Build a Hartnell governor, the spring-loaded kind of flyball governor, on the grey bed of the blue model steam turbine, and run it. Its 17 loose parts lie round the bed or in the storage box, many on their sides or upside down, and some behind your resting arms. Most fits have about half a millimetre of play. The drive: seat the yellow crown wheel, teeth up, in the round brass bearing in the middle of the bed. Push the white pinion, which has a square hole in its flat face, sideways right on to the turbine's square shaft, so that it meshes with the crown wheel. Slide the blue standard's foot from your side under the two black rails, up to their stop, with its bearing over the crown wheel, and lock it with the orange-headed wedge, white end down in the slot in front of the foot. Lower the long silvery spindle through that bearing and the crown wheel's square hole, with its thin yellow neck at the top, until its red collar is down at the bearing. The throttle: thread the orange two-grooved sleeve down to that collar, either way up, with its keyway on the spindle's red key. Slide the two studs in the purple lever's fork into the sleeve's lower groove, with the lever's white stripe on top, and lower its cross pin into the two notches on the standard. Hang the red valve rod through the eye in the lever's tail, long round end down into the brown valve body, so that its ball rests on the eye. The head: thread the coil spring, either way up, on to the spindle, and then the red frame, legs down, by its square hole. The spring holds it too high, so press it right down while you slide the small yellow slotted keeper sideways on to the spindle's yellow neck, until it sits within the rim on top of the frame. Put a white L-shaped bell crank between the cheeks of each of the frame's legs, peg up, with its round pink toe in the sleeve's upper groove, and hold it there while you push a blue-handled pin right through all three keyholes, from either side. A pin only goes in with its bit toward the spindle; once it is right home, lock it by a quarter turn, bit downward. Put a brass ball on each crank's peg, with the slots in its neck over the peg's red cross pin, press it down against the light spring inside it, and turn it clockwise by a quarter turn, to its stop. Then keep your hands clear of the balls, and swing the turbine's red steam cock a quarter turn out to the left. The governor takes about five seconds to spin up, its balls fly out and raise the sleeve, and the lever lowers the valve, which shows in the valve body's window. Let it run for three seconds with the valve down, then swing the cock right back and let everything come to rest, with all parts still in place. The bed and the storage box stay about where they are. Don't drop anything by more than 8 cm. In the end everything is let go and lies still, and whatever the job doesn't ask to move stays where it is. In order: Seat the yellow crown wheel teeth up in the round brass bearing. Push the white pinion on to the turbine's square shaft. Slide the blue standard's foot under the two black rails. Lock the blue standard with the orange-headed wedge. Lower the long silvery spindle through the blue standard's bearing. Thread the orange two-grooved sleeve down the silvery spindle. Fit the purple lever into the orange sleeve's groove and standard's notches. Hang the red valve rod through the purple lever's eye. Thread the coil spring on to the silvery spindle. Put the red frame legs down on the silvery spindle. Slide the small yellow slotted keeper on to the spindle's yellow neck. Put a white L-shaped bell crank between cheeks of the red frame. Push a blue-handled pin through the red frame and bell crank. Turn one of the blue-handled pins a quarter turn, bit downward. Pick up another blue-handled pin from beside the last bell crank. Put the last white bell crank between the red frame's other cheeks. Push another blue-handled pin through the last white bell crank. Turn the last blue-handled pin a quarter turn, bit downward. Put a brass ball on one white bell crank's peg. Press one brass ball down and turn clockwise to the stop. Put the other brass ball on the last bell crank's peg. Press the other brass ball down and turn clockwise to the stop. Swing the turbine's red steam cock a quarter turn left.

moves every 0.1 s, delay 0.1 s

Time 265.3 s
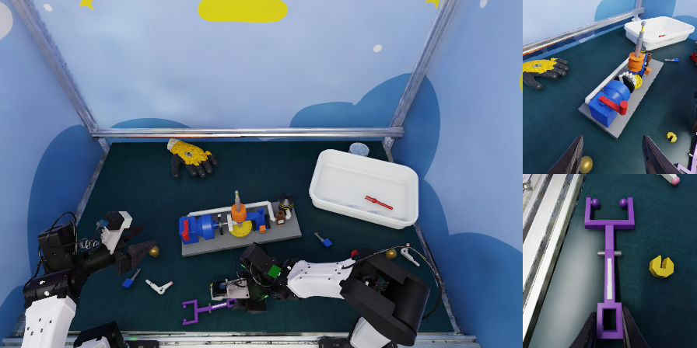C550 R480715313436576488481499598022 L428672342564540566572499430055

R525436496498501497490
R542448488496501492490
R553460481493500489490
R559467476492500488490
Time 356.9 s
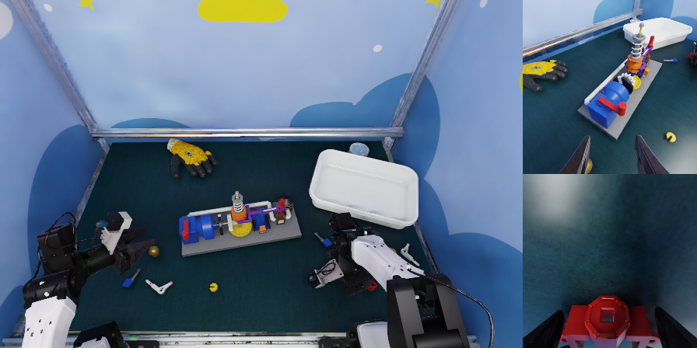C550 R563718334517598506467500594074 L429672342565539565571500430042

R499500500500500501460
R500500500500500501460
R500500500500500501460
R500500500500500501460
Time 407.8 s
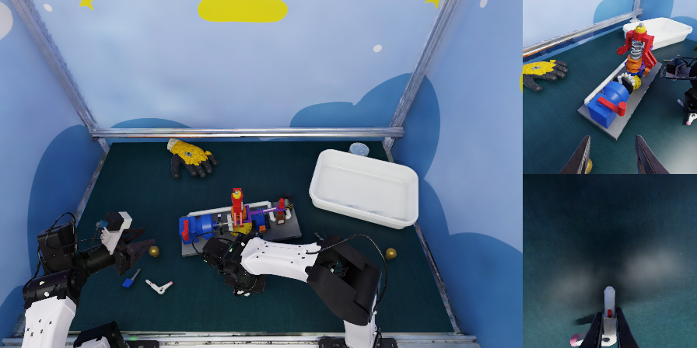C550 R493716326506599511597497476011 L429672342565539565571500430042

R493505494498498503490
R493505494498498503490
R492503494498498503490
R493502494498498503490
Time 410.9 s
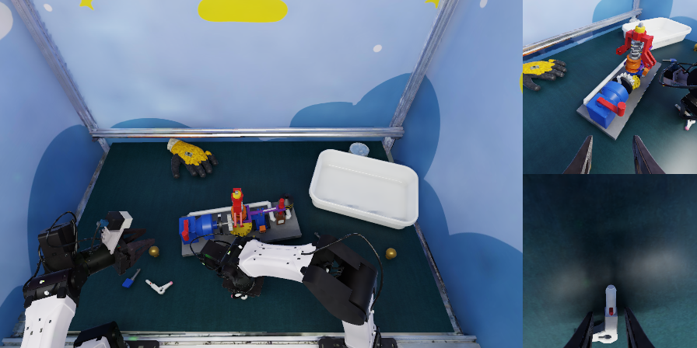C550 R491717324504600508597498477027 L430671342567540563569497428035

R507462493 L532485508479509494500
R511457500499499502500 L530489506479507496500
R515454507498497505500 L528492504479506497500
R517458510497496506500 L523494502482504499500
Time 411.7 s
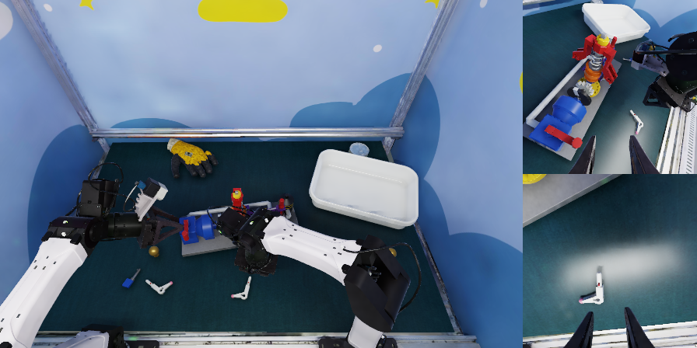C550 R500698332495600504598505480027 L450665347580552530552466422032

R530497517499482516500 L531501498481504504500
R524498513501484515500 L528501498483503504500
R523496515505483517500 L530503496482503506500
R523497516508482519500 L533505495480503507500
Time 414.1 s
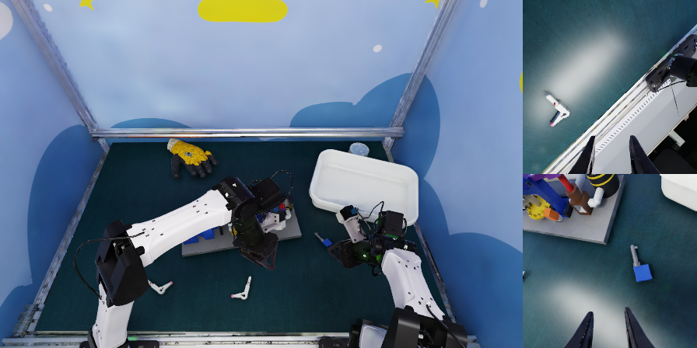C550 R553700348449573545583531546027 L505686327534588466575453453032

R518499505533489493500 L474524506500485529500
R512510511530490492500 L472525506501485529500
R507519516527491492500 L473524504501487528500
R502519517522493493500 L476519502501489524500
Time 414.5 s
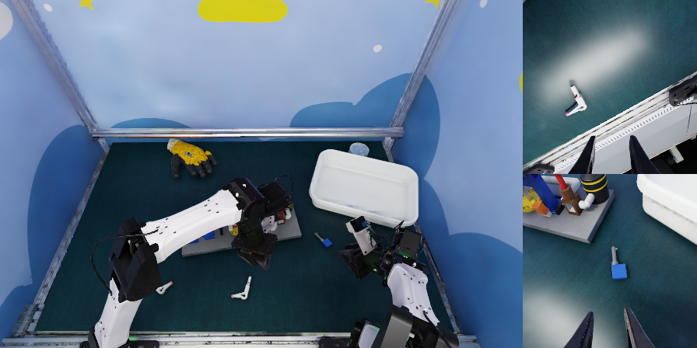C550 R560704348450564558582514555027 L500692330518594470589472464032

R500509517518494495500 L477521501501491521500
R499497517516495496500 L478522500501492519500
R498494514513496498500 L479524499501493518500
R494496508509496500500 L479526497500494517500
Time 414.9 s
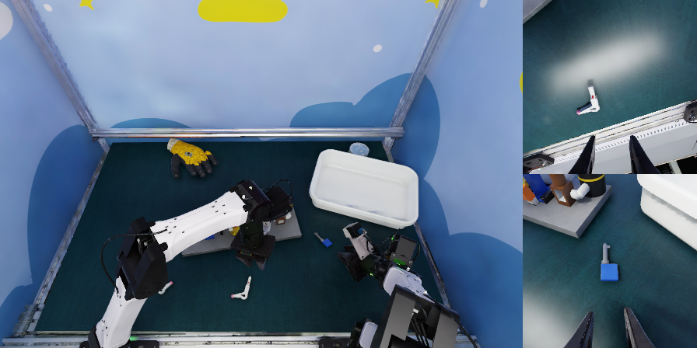C550 R561710351452561563581504558027 L497696332507596473595485472032

R492498504507496501500 L482523496500496515500
R492499503506497502500 L485520496500497512500
R492500502505497502500 L488518496500498509500
R491501502504497502500 L489518496499499508500
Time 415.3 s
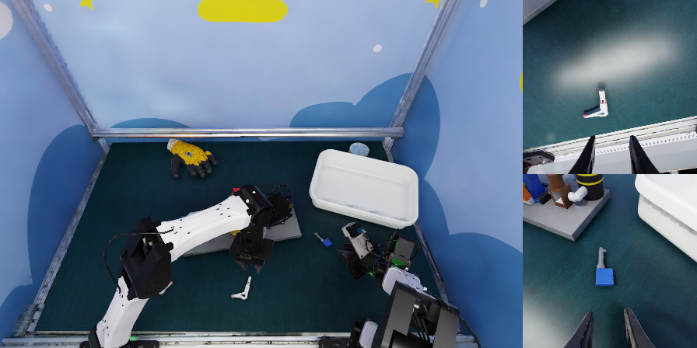C550 R561711353452559565581500559027 L494701331501596474597492475032

R491500502504497502500 L490517496499499507500
R492501502504498503500 L491516496499500507500
R493501501503498503500 L490516495499500507500
R493500501503498503500 L490514495499500507500
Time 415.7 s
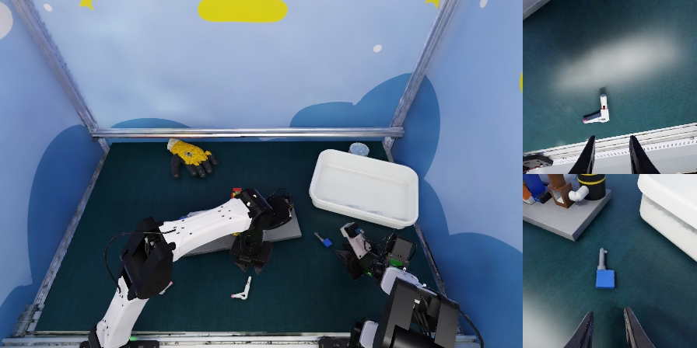C550 R561712353452559565580500560027 L494704331500596474597493476032

R493498501503498502500 L490512496499500507500
R493497500503498502500 L490509496499499507500
R494498499503498502500 L490508496499499507500
R494498499503499502500 L489508496499499507500
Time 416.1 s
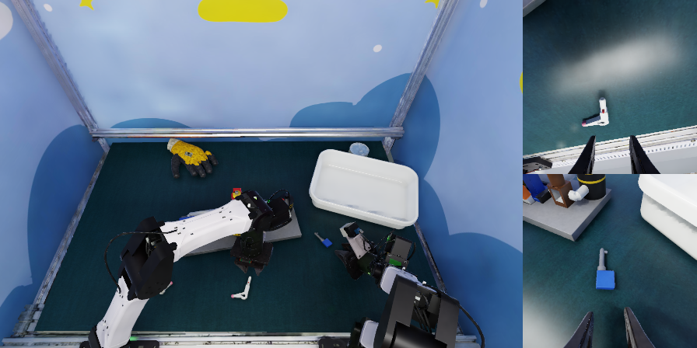C550 R560712353451558565580500560027 L494705331501597474597493476032

R495497500503499502500 L489508496499500507500
R496496501502499502500 L490507496499500507500
R498495502 L492505496499500505500
R499497501 L494502497499500504500
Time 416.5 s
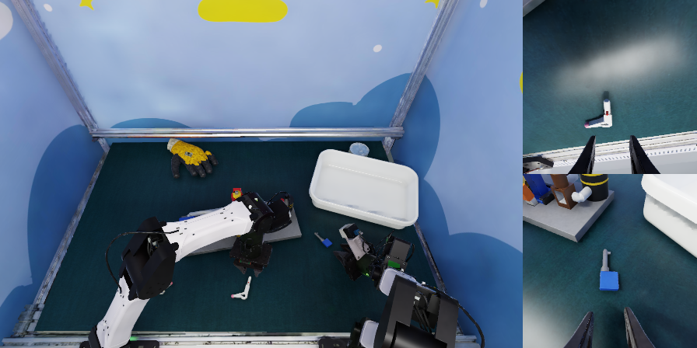C550 R559712353450557565580501560027 L493706331497597474597496476032

R500498501 L496500498
L498499499
hold
hold
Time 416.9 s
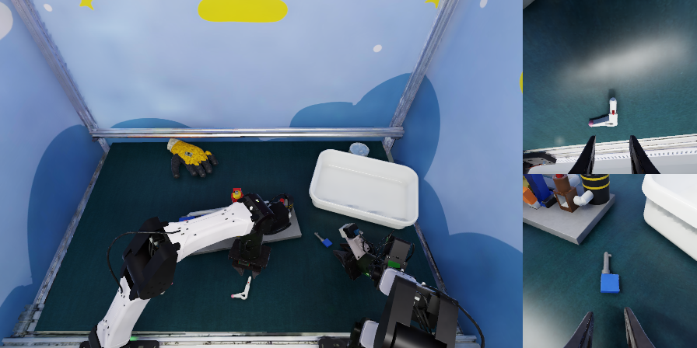C550 R559712353449556566579501561027 L491707330494596473597499476032

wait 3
L501504499
L501508499501499499500
L501512498
L502515498502498499500
L504515499503498498500
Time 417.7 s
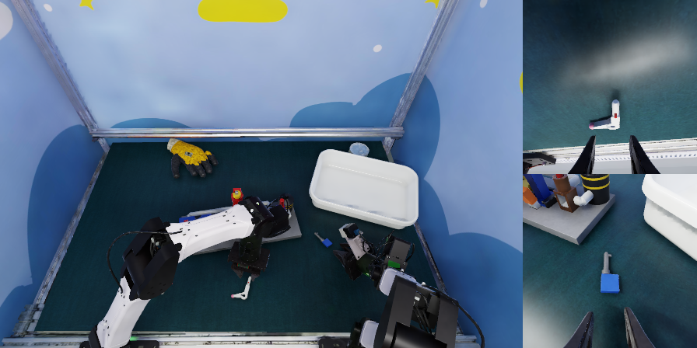C550 R559712353449556566579501561027 L490710329493596472597501476032

L505514500503498497500
L505513501503499497500
L505507503503499496500
L505506502502499496500
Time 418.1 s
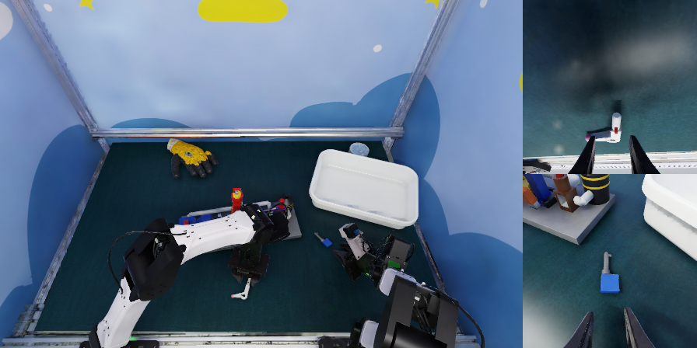C550 R559712353449556566579501561027 L490714327492596473597502478032

L504506502502500497500
L504506501502500497500
L504507500502500497500
L503508500
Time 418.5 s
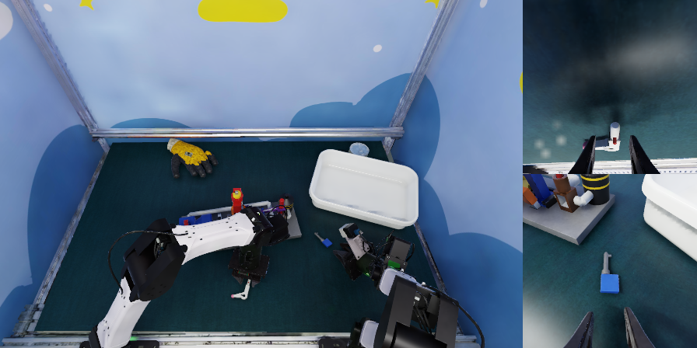C550 R559712353449556566579501561027 L490717327493596473597501478032

L503505501
L503502502501500497500
L503500502
L503499502
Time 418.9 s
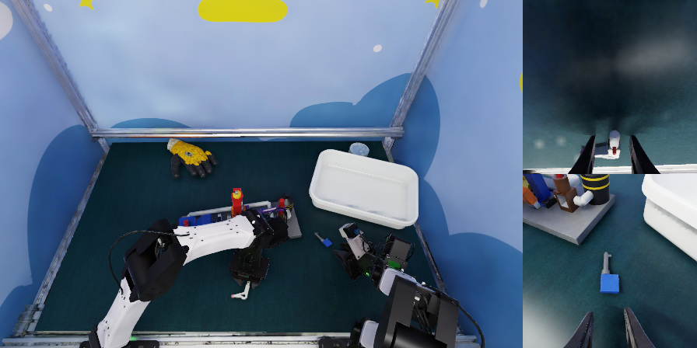C550 R559712353449556566579501561027 L490719327493596474597501478032

L502499501
L502499501
L502499501
L502498501
L502497501
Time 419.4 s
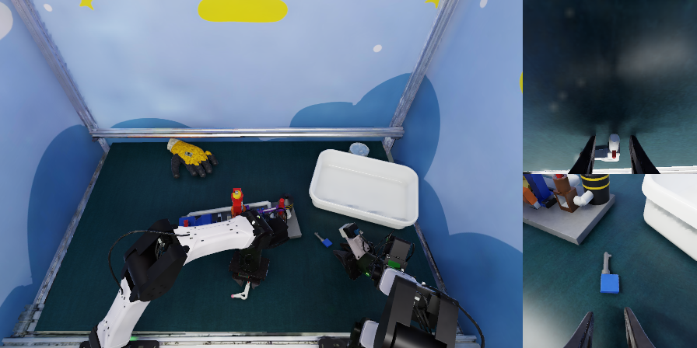C550 R559712353449556566579501561027 L491719327494596474597500478032

L501497501
L501497501
L501497500
L501497500
L501497500
L500497500
L500497500
L500497500
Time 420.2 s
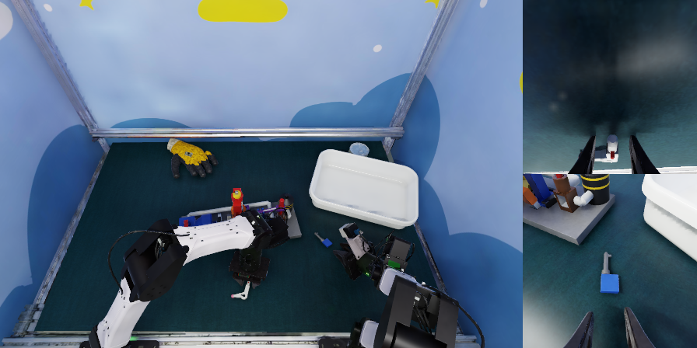C550 R559712353449556566579501561027 L491719327495597475597500478032

hold
hold
hold
hold
L500501500500500501469
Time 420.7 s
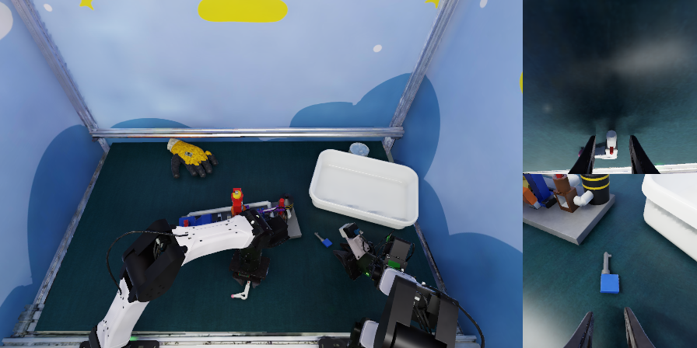C550 R559712353449556566579501561027 L491718327495597475597499478032

L500501500500500501469
L500501500500500501487
L499501500500500501491
L499501501500499501491
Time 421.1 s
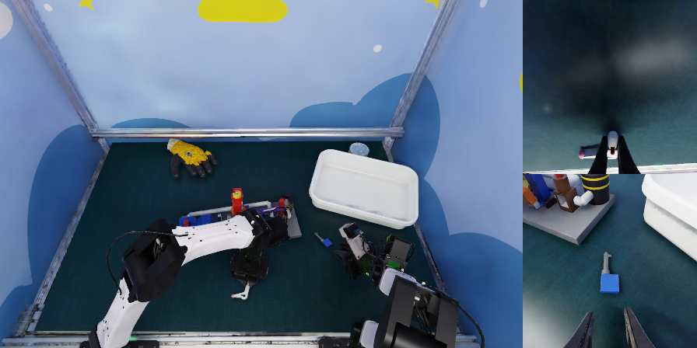C550 R559712353449556566579501561027 L491718327495597475597499478010

L499501500500500501491
L500501500
hold
hold
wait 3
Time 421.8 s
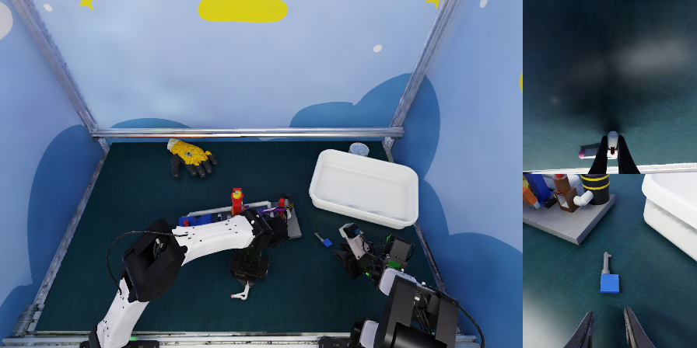C550 R559712353449556566579501561027 L491718327495597475597499478010

hold
L499502500
L499502500
R498502503501499500517 L499502500
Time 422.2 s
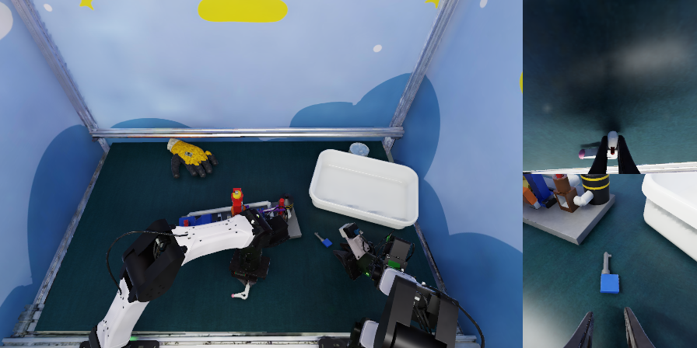C550 R559712353449556566579501561027 L491718327495597475597499478010

R496504506501499500517 L499502500
R494506510501499500510 L500502500
R493507511
R494506512
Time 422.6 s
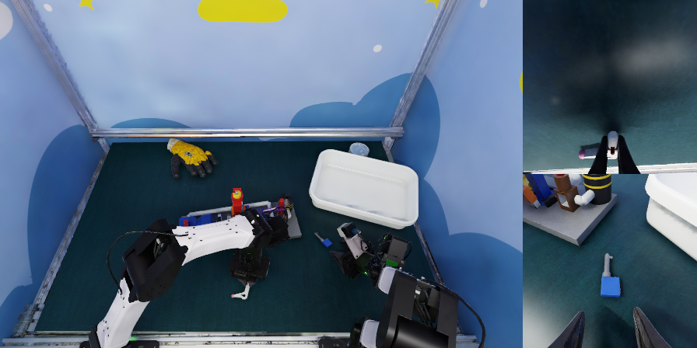C550 R558713355448556565578501562044 L491718327495597474597499478010

R495506511
R495506511
R495506510
R495506509
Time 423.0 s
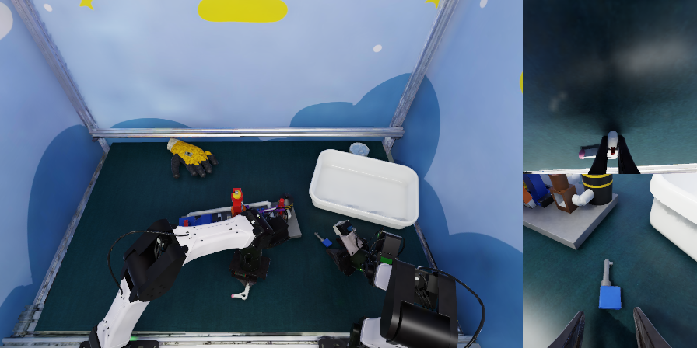C550 R556715358448556565578500563044 L491718327495597474597499478010

R496506508
R496505507
R496506507
R496506507
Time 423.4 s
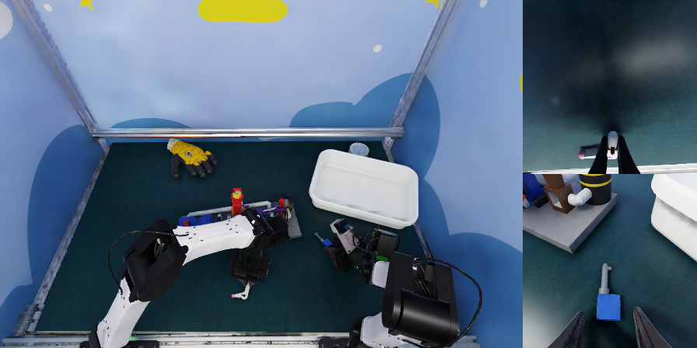C550 R554716360448556565578500562044 L491718327495597474597499478010

R496505506
R498503504
R499501503
R499501502
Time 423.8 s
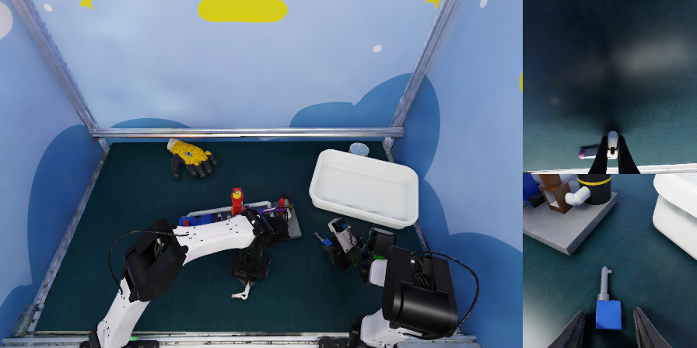C550 R553717361448556565578500562044 L491718327495597474597499478010

R499502501
R499502500
R499502500
R499502499
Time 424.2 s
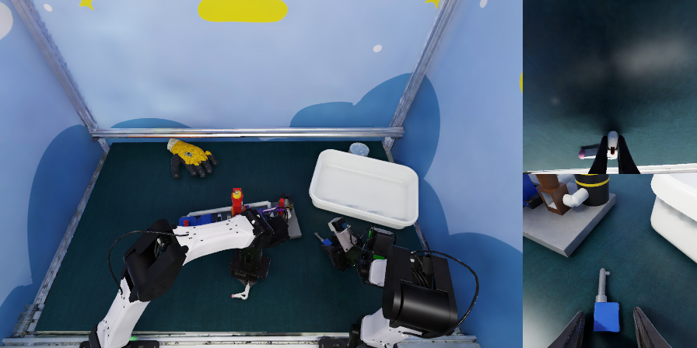C550 R553717362449555566579500562044 L491718327495597474597499478010

R499502499
R499502498
R499502498
R499502498
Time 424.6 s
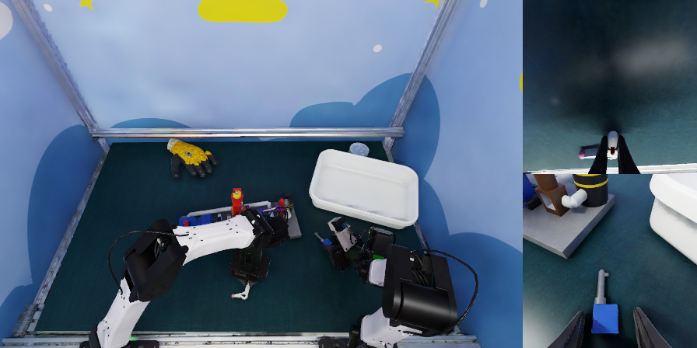C550 R553717362449555566579500561044 L491718327495597474597499478010

R500502498
R500501498
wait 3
R500500499500500500460
R500500499500500500460
R500500500500500500476
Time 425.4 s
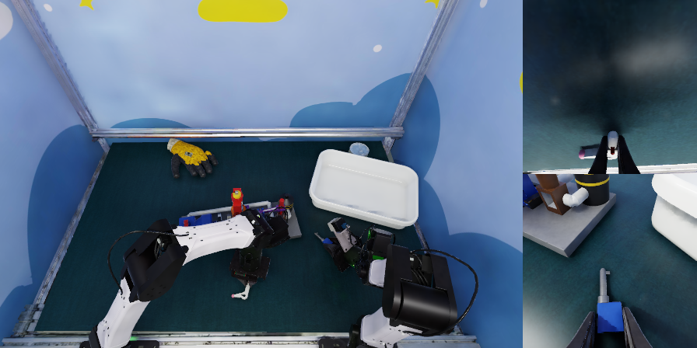C550 R553718362449555566579500561024 L491718327495597474597499478010

R500500500500500500477
R500500500500500500477
R500500500500500500477
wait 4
R498488501500498500490 L491490492499505495491
R495476502500496500490 L482480484497510490491
R490465502499494500490 L476473478496515484491
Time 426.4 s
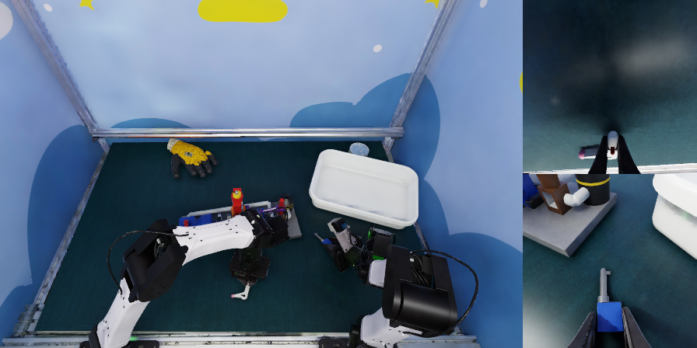C550 R553717361449556565579501562023 L490718326495596474597499476010

R486458503500492500490 L479467478497517479491
R479462498498488500490 L489467485500516474491
R475469493495486501490 L494472487501517473491
R472474491494484502490 L499478490502516473491
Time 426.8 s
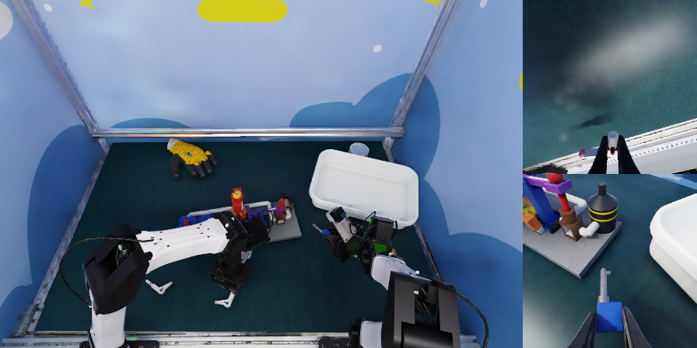C550 R550704363445555563574498567023 L481710319505595470591484463010

R470474490495483502490 L501481492503516473491
R469474490496483502490 L505482496505515472491
R468473490497483502490 L508481499506515471491
R469473491498483503490 L512480502508514471491
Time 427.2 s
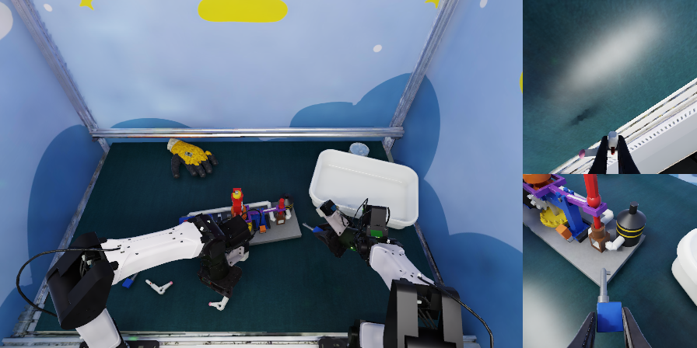C550 R542698362437559551564501577023 L478706316520593470580467451010

R470474492498483503490 L515480504509514470491
R470475492498482503490 L517479506511513471491
R470477492498482503490 L518477508512513470491
R471479491497482503490 L519475512514512470491
